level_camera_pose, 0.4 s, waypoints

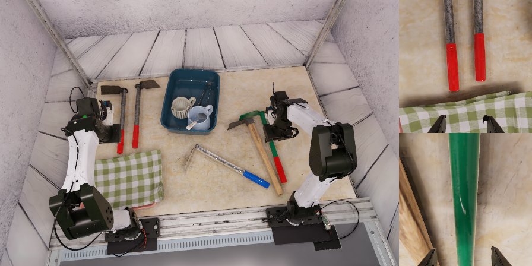R 296 915 462, -1 100 1, 99 1 16, 52. L -341 792 425, 0 92 40, 100 -1 2, 44. Camera 960, -2 88 48, 100 2 0
R574729366499600501599501516052 L415698356500592540600499502044

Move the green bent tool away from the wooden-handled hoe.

R574735367499600501599501516052 L415698356499592540600500503044
